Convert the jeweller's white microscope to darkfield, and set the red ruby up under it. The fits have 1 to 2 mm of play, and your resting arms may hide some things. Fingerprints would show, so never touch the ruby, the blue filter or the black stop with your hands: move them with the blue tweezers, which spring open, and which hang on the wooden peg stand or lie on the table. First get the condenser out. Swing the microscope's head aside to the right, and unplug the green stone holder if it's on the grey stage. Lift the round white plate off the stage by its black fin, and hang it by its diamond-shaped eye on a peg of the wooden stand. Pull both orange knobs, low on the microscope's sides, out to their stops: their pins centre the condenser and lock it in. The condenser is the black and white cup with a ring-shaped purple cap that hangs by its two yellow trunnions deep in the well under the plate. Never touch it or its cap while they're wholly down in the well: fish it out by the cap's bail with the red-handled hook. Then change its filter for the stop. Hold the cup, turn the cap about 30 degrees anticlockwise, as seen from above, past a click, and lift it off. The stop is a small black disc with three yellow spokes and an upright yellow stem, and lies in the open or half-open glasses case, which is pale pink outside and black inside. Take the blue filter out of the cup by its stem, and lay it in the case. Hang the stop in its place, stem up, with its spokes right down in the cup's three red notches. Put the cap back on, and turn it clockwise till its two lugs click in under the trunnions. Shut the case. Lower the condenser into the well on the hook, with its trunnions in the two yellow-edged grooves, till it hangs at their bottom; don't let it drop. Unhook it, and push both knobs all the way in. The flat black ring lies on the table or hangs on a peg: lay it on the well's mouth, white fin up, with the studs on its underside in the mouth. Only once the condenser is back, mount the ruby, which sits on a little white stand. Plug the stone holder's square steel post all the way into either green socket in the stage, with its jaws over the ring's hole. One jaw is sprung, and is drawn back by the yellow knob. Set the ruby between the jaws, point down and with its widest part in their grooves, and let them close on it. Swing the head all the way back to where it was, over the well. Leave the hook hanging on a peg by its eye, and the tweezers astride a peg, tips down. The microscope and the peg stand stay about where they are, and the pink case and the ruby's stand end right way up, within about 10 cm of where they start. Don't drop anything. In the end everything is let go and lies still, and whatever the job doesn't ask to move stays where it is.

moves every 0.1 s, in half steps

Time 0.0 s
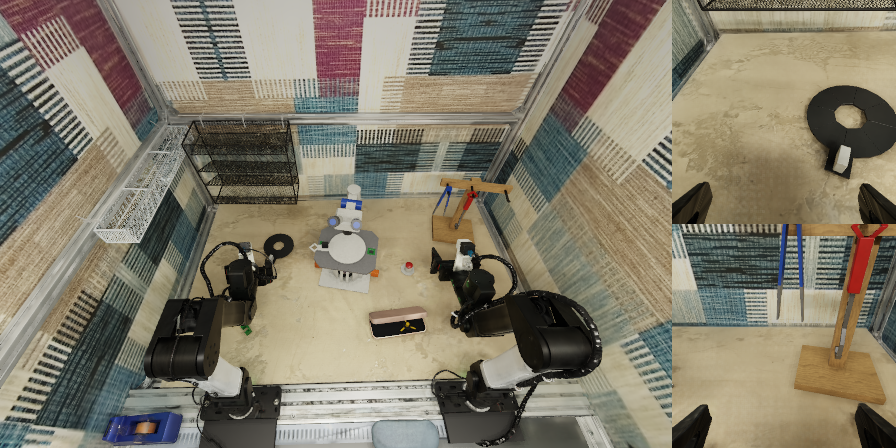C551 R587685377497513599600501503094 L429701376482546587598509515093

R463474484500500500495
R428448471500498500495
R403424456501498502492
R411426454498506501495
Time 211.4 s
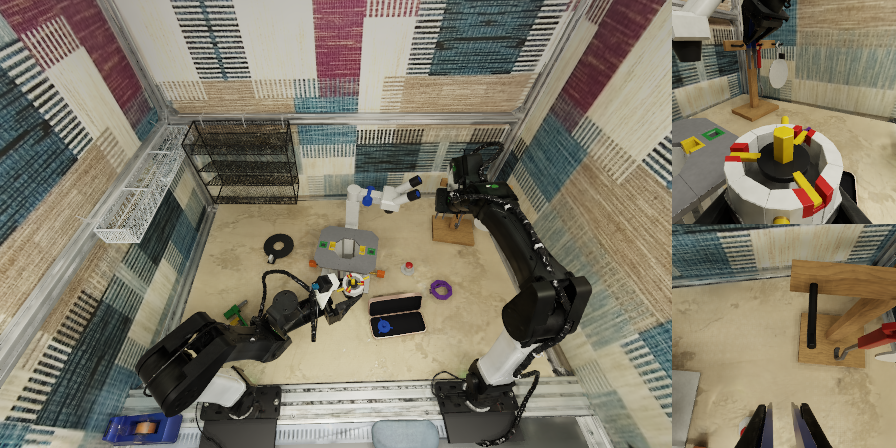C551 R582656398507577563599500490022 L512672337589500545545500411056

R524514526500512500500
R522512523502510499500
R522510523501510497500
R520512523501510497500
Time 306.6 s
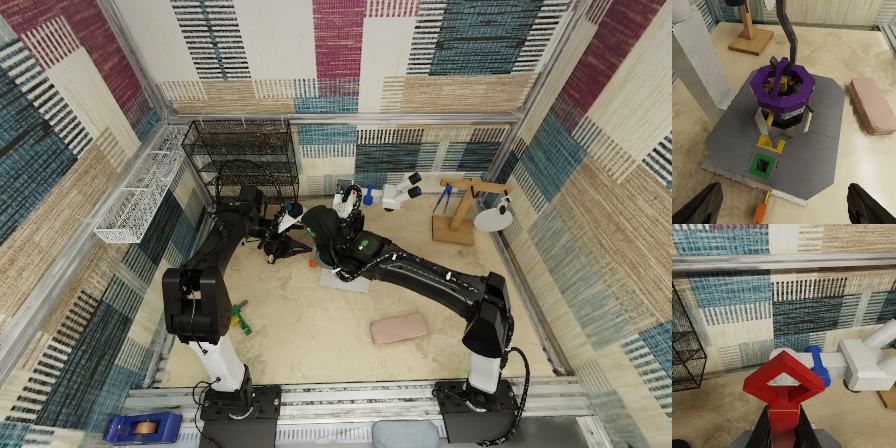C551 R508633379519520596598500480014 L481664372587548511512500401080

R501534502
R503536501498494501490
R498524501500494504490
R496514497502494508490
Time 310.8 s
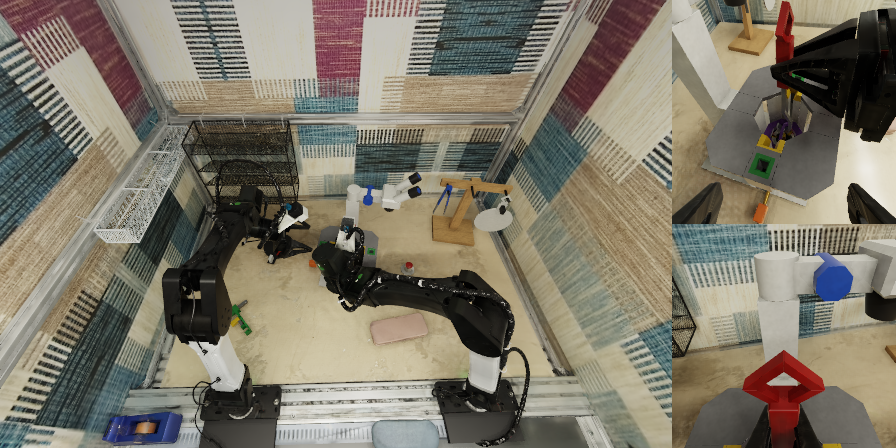C551 R509664378517520597598503482014 L481664372587548511512500401080

R493554504497502495490
R494548505497504495490
R495542504497504495490
R495538504497504495490
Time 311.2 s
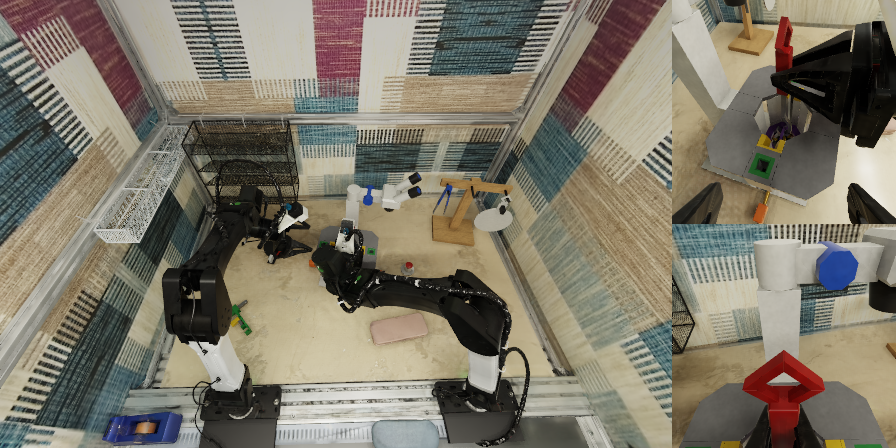C551 R509667379517520596598503482014 L481664372587548511512500401080

R495536504497504495490
R497536504499502494490
R497534504499502494490
R499530503499502494490
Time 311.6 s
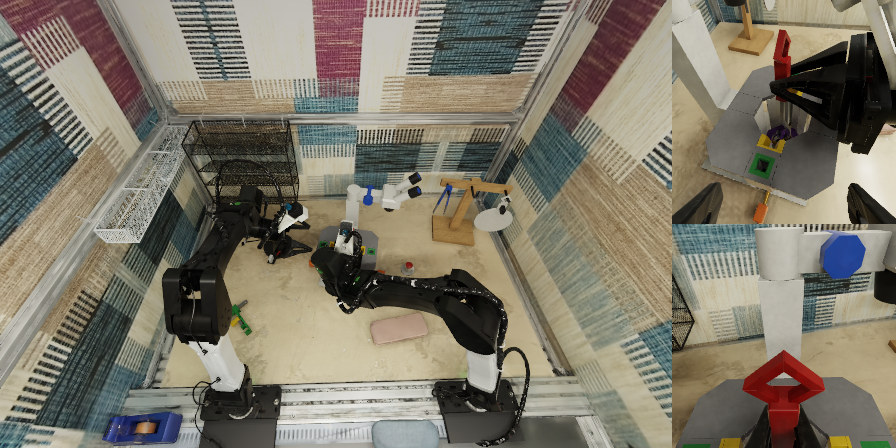C551 R508669379517520596598503482014 L481664372587548511512500401080

R501518502499502494490
R503508501
R502508499
R502508499
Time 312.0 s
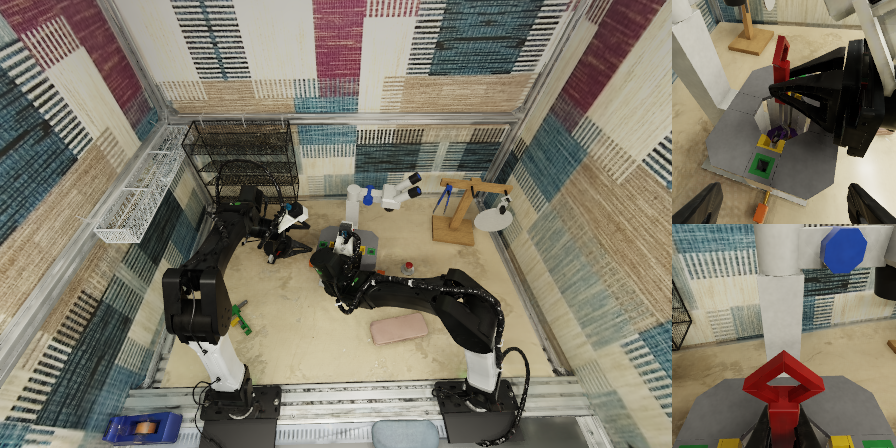C551 R508670379519519596598503481014 L481664372587548511512500401080

R502508499
R502506499
R500506500
R500504500
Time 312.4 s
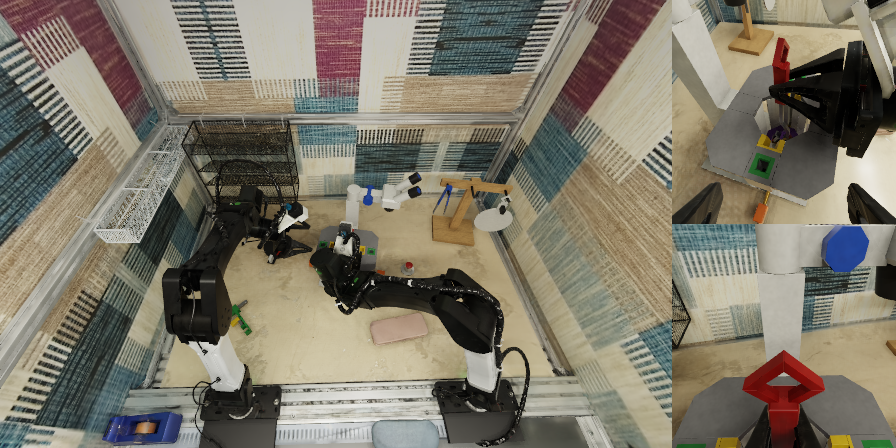C551 R508670379519519596598502481014 L481664372587548511512500401080

R502504499
hold
hold
hold
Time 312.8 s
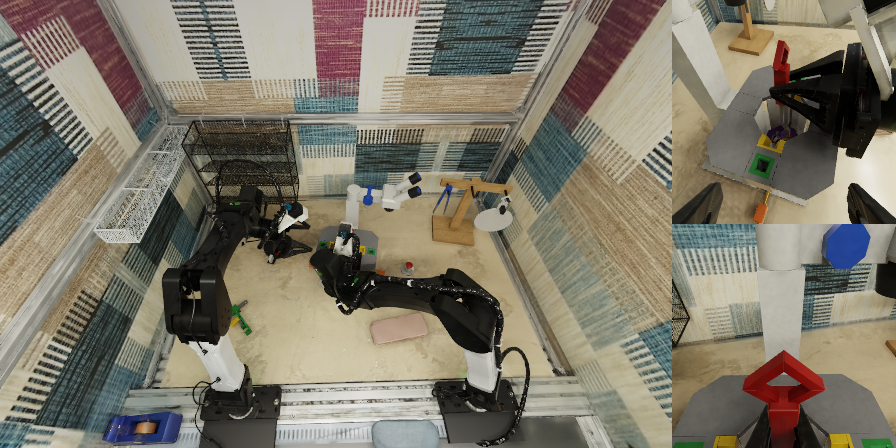C551 R508671379519519596598501481014 L481664372587548511512500401080

hold
R498500501
R498500501
R496502500
R494502501
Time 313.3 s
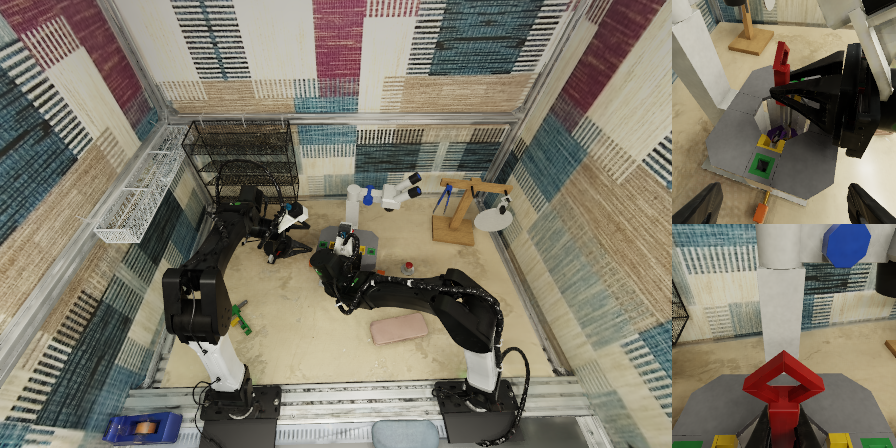C551 R509671379519520596598500481014 L481664372587548511512500401080

R494504501
R494504501
R494502501
R494500501
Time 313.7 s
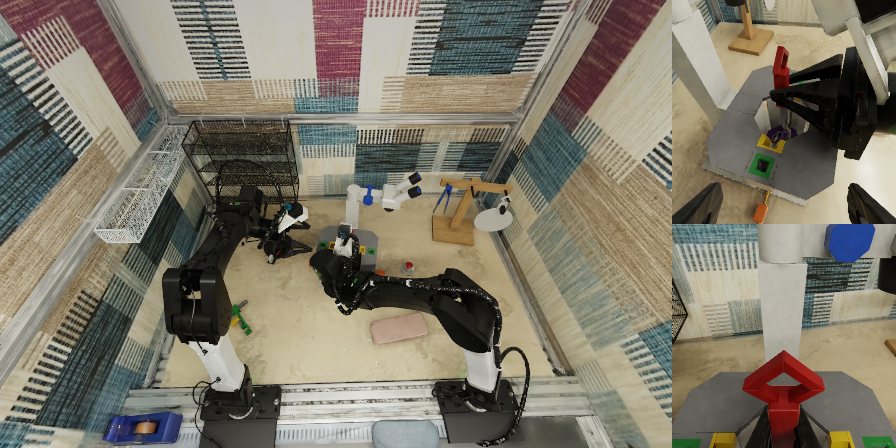C551 R508672379519520596598500481014 L481664372587548511512500401080

R494498496
R492498493
R492498488
R492496484
R491496482
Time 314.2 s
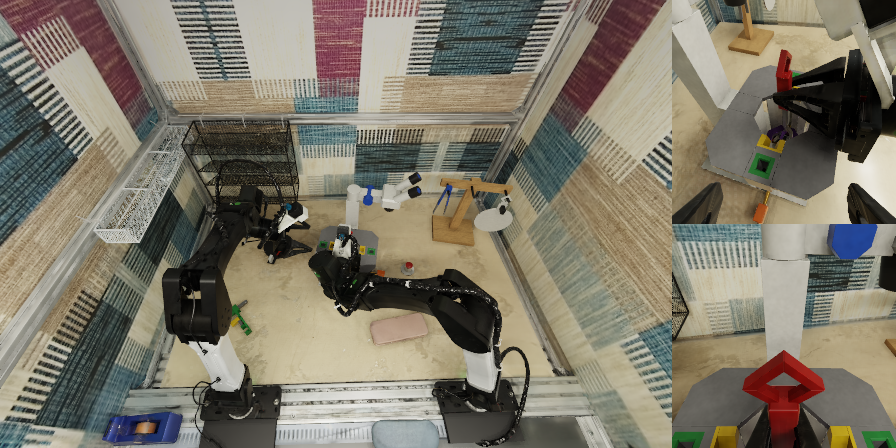C551 R508672378519520596598499481014 L481664372587548511512500401080

R493494481
R496494482
R496494482
R495494480
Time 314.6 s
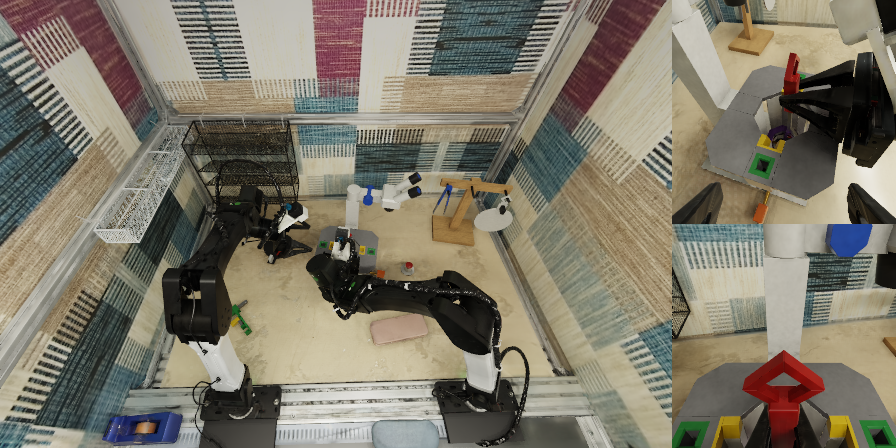C551 R507673376519520596598499481014 L481664372587548511512500401080

R497494479
R497494484
R498492487
R500490491
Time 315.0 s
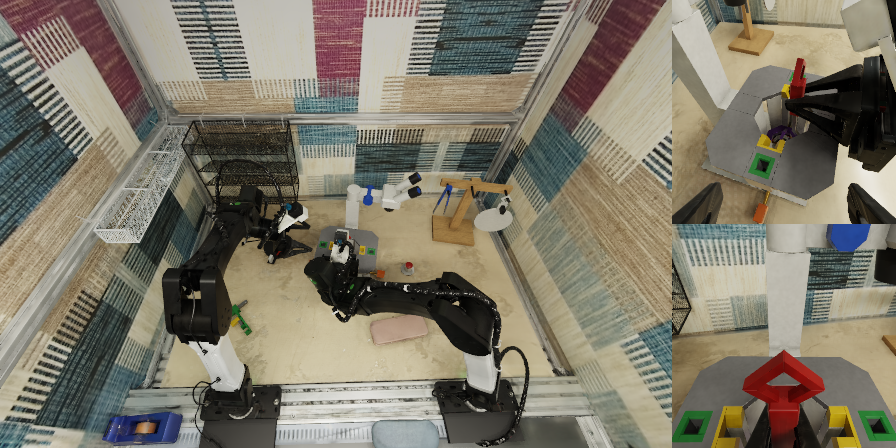C551 R507673374519520596598498481014 L481664372587548511512500401080

R501488493
R499488494
R499488494
R500486496
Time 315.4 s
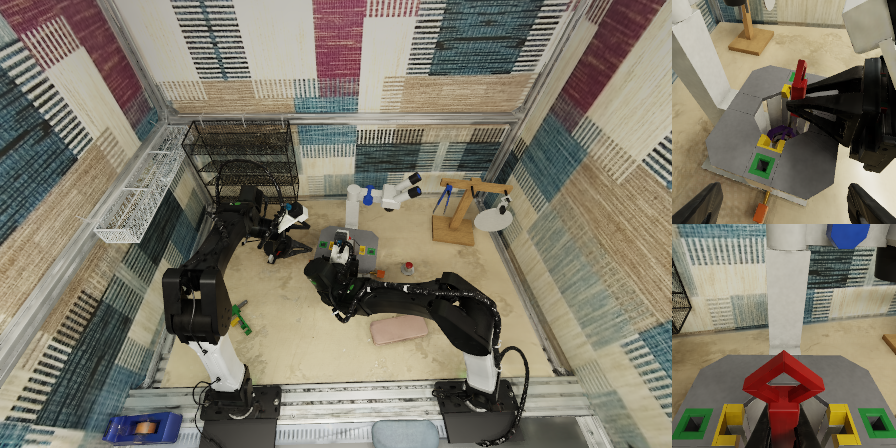C551 R506674374519520596598499481014 L481664372587548511512500401080

R501486497
R504486498
R504486498
R502488499
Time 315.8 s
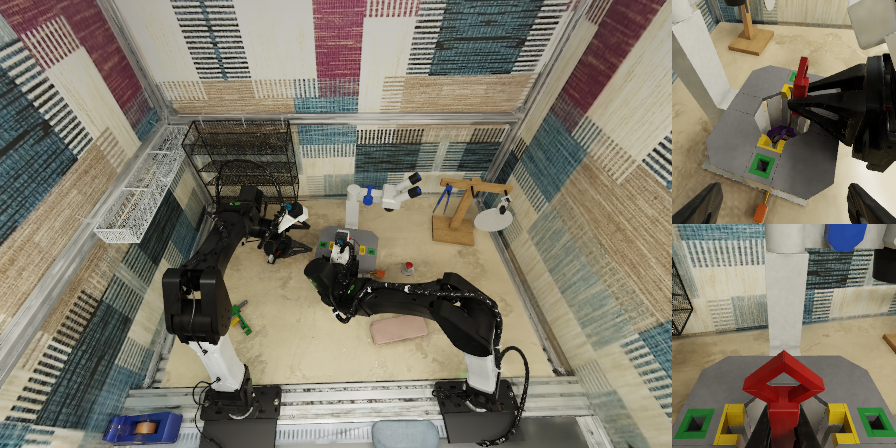C551 R507673374519520596598500481014 L481664372587548511512500401080

R500492500
hold
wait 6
R498484501
R498468501
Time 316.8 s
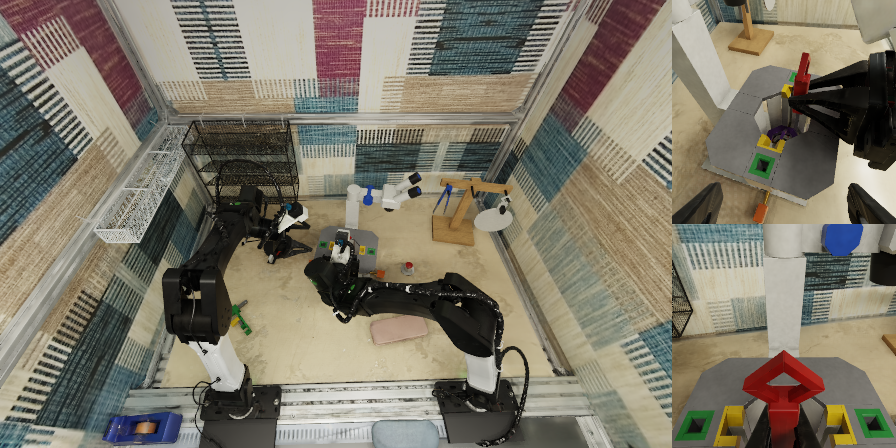C551 R507672374519520596598499481014 L481664372587548511512500401080

R499450503
R497434504
R498418505
R499412507
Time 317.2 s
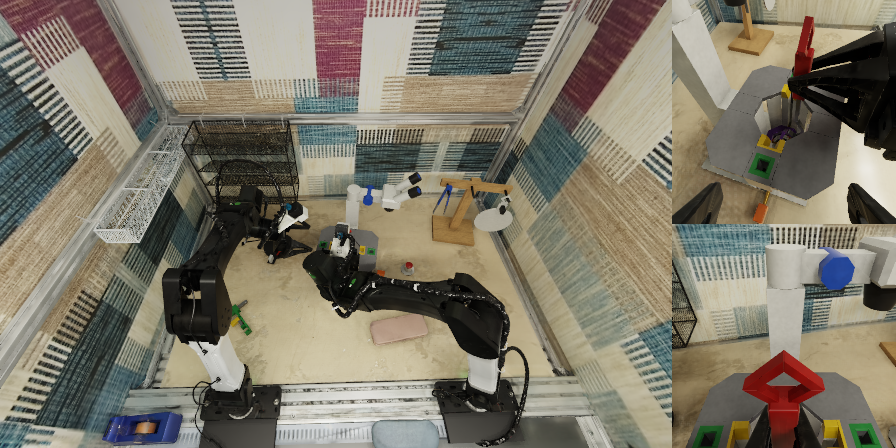C551 R506663374519520596598501481014 L481664372587548511512500401080

R503408510
R505404511
R522418509
R535432508497500495490
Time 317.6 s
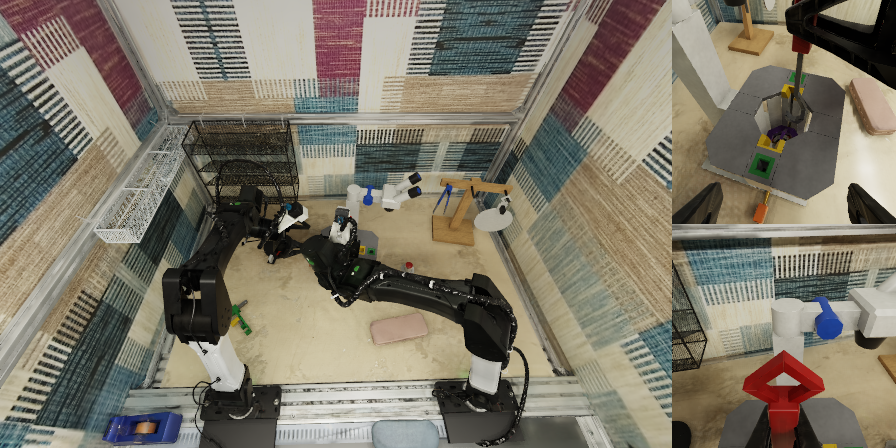C551 R507649374518519597598503481014 L481664372587548511512500401080

R561456502496500493490
R578470500496500495490
R574486497496498495490
R574496497496496495490
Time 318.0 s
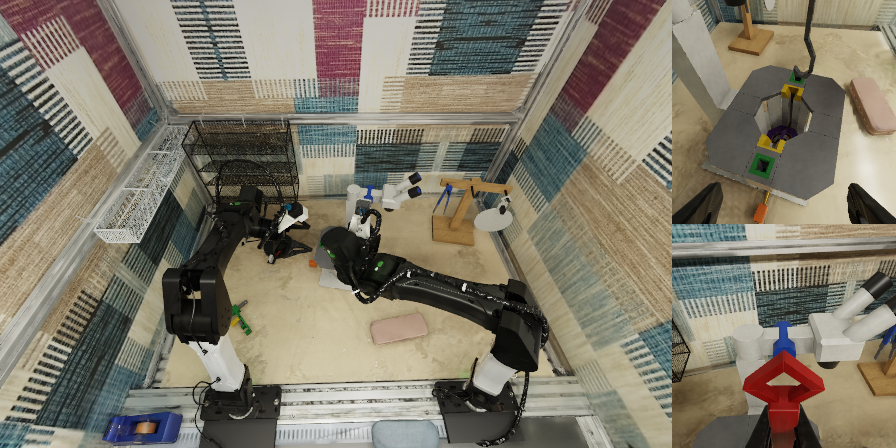C551 R519642373522518596597503478014 L481664372587548511512500401080

R570502497496494495490
R574502497496492495490
R547498501497492499490
R547494501498492501490
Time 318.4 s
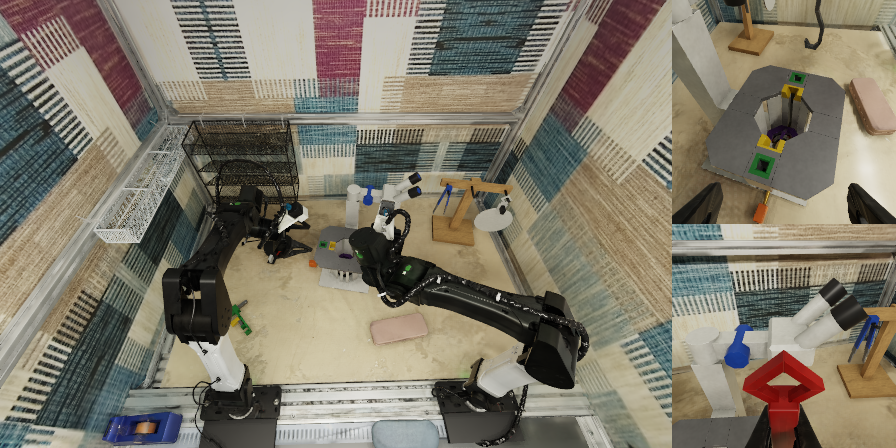C551 R532640371523518596597501477014 L481664372587548511512500401080

R551500504498492501490
R557508503497492499490
R562510514498492501490
R560514522499490503490
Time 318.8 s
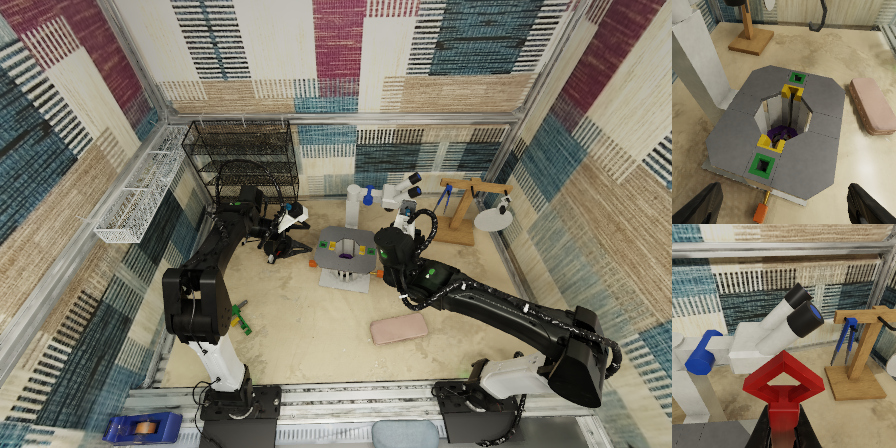C551 R545640371523519595597501476014 L481664372587548511512500401080

R548520526498490501490
R544528532500490500490
R541530538500488500490
R551536544501488502490
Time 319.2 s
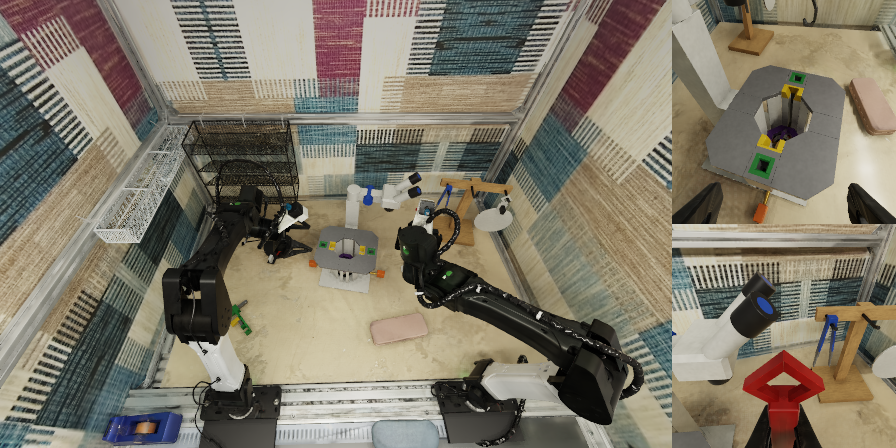C551 R557645374526520595597499474014 L481664372587548511512500401080

R528520535502486504490
R526516534504484505490
R529516537506484504490
R548526543505486502490
